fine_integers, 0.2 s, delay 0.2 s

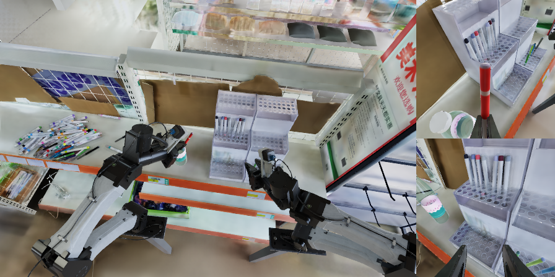R 208 -99 215, 81 47 -35, 46 -88 -10, 42. L 228 152 268, 61 -64 -47, -76 -63 -14, 7. Camera -157 44 926, 54 3 -84, 9 -100 2
20828,-9887,21480,-22771,-4758,-15291,4156,22826,15210,26842,21636,-11361,13986,702

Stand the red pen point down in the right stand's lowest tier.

20427,-7811,21866,-21405,-7375,-14100,4208,22250,4419,20662,17538,-10263,14395,74
